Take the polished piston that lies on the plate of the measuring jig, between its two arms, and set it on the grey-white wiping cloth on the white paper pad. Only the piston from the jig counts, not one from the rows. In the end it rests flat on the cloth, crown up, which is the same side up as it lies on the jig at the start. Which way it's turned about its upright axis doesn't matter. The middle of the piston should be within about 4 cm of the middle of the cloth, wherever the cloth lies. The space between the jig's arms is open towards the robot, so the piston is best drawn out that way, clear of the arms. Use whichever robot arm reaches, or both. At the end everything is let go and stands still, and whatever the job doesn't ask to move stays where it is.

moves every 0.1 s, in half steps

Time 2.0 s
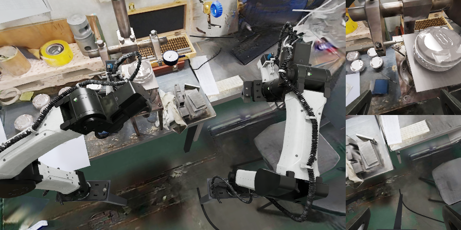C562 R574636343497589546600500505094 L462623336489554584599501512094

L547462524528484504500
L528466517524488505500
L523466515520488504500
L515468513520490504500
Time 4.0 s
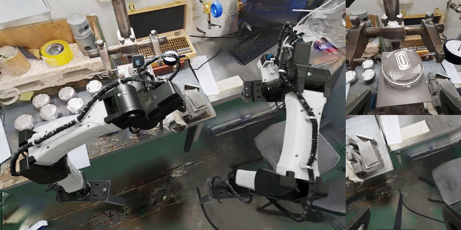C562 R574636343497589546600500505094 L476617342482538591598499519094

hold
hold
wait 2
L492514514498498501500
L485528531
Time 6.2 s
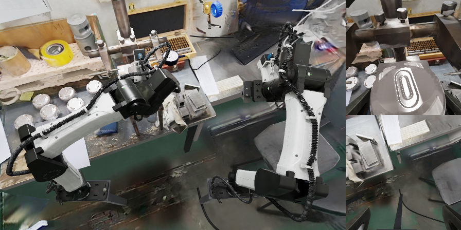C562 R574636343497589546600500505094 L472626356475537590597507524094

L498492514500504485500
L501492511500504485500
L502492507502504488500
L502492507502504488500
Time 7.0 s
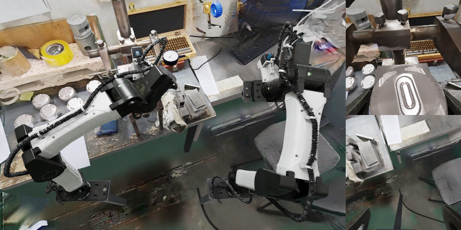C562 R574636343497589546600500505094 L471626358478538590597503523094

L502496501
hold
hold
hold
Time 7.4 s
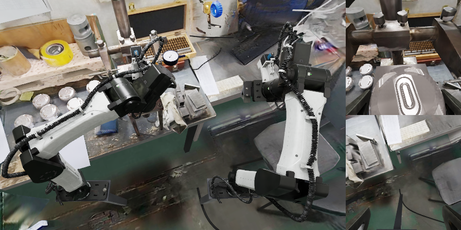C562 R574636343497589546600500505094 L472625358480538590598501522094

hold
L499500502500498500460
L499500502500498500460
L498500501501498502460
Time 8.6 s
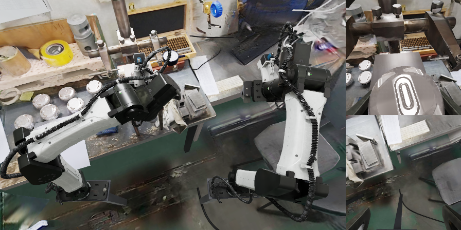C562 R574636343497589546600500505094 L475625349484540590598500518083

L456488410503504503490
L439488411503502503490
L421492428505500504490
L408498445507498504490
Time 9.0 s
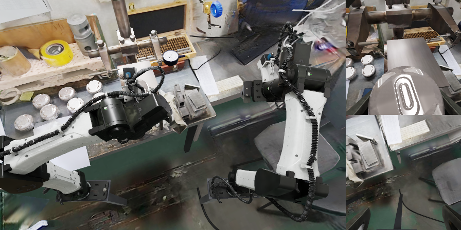C562 R574636343497589546600500505094 L471625337488541590599499514083

L397502459507496506490
L399510468505496506490
L402518477504496507490
L405524482504496507490
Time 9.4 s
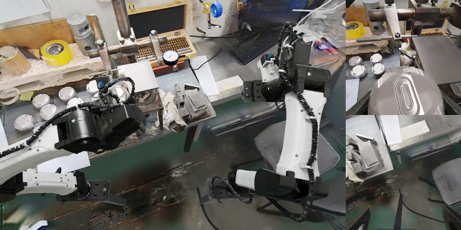C562 R574636343497589546600500505094 L453627331487540591599498516083

L409534490501502511490
L420528495503506505490
L425524499506508502490
L432522503507510498490
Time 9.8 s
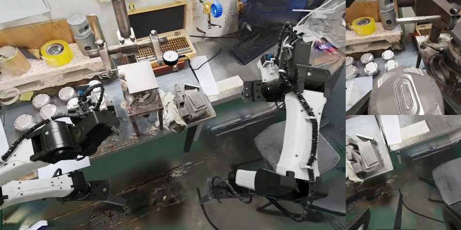C562 R574636343497589546600500505094 L437635329485541590599502516083

L439526507506512500490
L445526511506514500490
L452526515506516500490
L457526518509518498490
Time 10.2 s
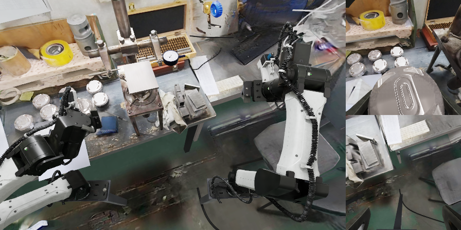C562 R574636343497589546600500505094 L421643329483543589598503517083

L461524520509520497490
L466522523511524497490
L472518525513528498490
L477512529518534497490
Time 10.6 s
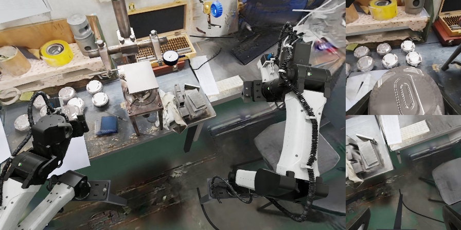C562 R574636343497589546600500505094 L408652328480546587598502521083

L481510534518538497490
L483502537523542499490
L486494540527544502490
L487488542530548505490
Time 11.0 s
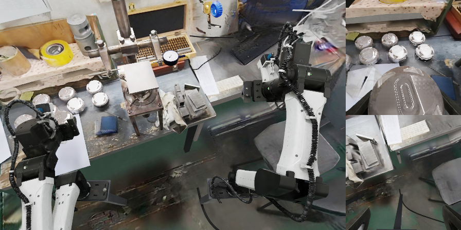C562 R574636343497589546600500505094 L395664328483551584598497522083

L484486545531548509490
L476488547532546512490
L470492545531544515490
L464490544532542518490
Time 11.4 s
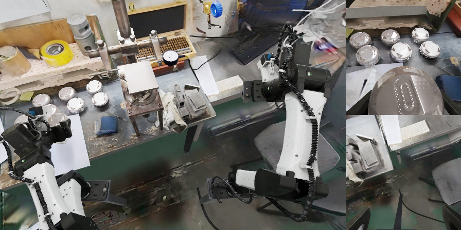C562 R574636343497589546600500505094 L386672330491552585598492516083

L460488542531540522490
L454488541531538522490
L451492538530536524490
L448494535530534524490
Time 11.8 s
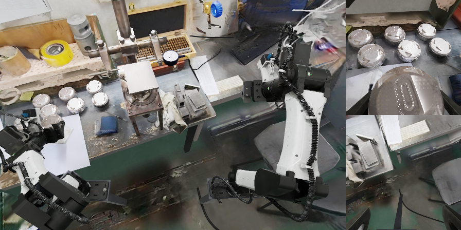C562 R574636343497589546600500505094 L375681333497551586599489510083

L448498535530534526490
L448500535530532526490
L445496536530532526490
L449498537529528528490
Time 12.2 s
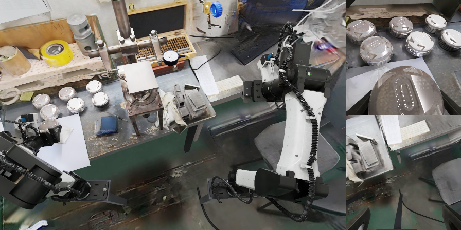C562 R574636343497589546600500505094 L367692333503551586599488504083

L452504536531526528490
L461512532530524526490
L475496528529522523490
L481490528527520523490
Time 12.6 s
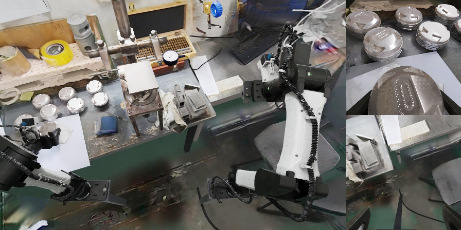C562 R574636343497589546600500505094 L361701334504550586600490501083

L488484528529520523490
L491492524526518518490
L496496522523518515490
L498490520523516513490
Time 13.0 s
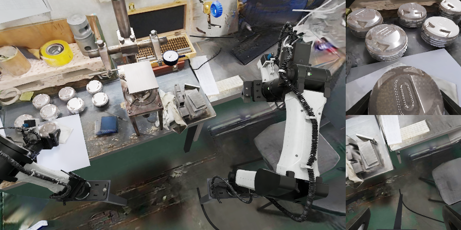C562 R574636343497589546600500505094 L359705335503548587600494500083

L503486520523516513490
L503488518522516511490
L507490512519516508490
L511494512517514505490
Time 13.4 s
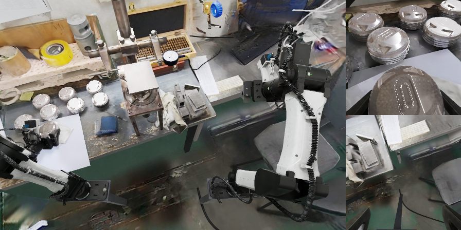C562 R574636343497589546600500505094 L357706337503545589600498498083

L512500510513512504490
L512502510511512503490
L515502507510510501490
L515500505508510500490
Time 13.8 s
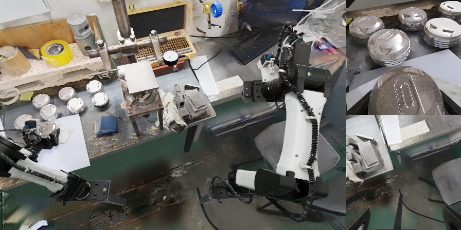C562 R574636343497589546600500505094 L357706337503543590600500497083

L517500505506510500490
L518500503507510498490
L518500503507510498490
L518500503507508498490
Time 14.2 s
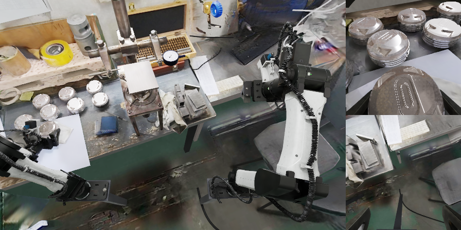C562 R574636343497589546600500505094 L357706338504541591600500495083

L516500503505508497490
L515500500502506499490
L513500500
L511500499
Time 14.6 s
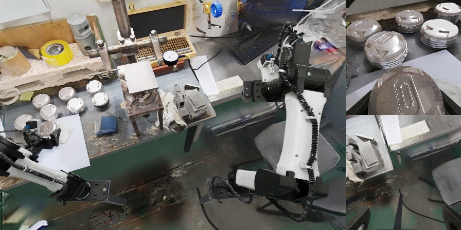C562 R574636343497589546600500505094 L358706338505540591600501493083

L509500498
L506502500
L506502500
L504500499
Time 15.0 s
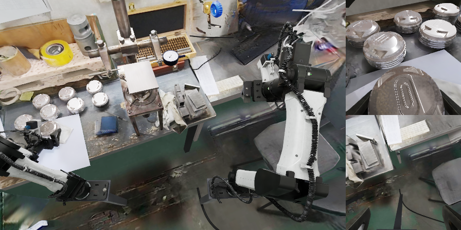C562 R574636343497589546600500505094 L358706338506540592600501493083

hold
hold
hold
L502502499499500498514
L500500500499500498512
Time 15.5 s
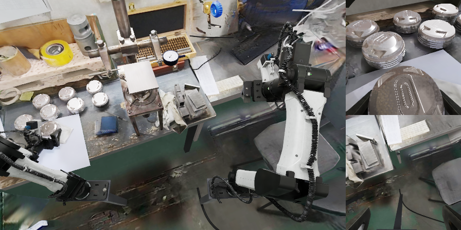C562 R574636343497589546600500505094 L359706338507540592600500492088

L500500500499498498511
hold
L494500500
L494500500
L494474492
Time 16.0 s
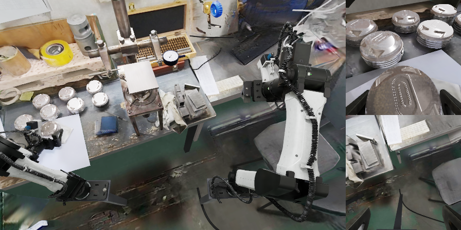C562 R574636343497589546600500505094 L359706338508540591600499492094

L493448483
L493418473
L491400466
L495404469
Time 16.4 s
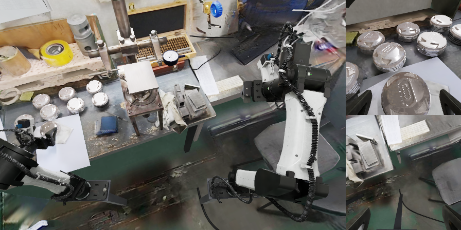C562 R574636343497589546600500505094 L358694334504539592600502494094

L500414471
L508450479498504493500
L510478486498504493500
L508492494499504496500
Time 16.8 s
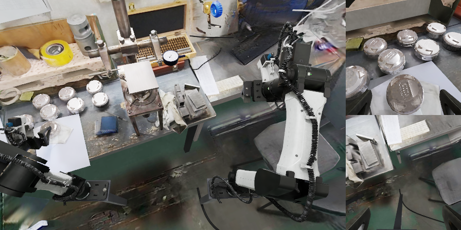C562 R574636343497589546600500505094 L358686331506540591600499494094

L501490498
L494488498
L492486500
L491486502
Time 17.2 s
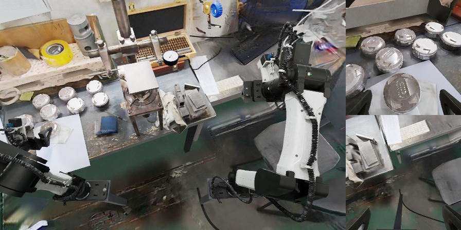C562 R574636343497589546600500505094 L359686331507540591600498493094

L491488502
L496492501
L498496499
hold
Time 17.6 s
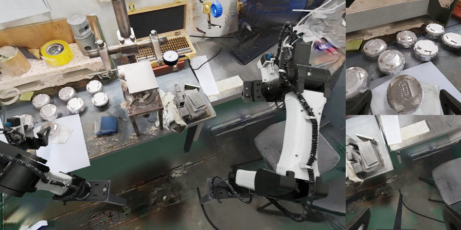C562 R574636343497589546600500505094 L358685331507539592600500492094

hold
hold
hold
hold
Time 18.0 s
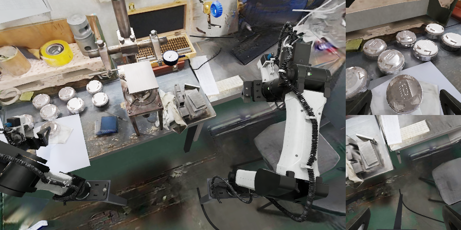C562 R574636343497589546600500505094 L358685331507540592600500492094

hold
hold
hold
hold
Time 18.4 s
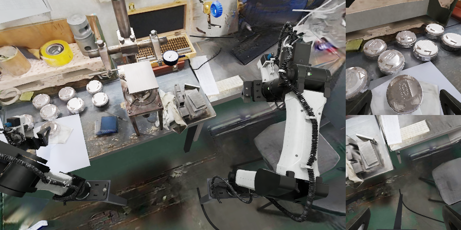C562 R574636343497589546600500505094 L358685331507539592600500492094

hold
hold
hold
hold
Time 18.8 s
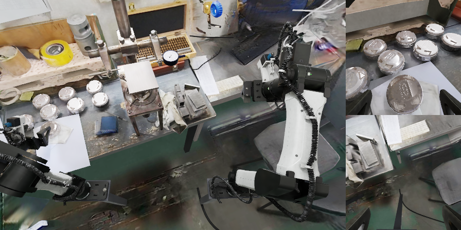C562 R574636343497589546600500505094 L358685331507539592600500492094

done
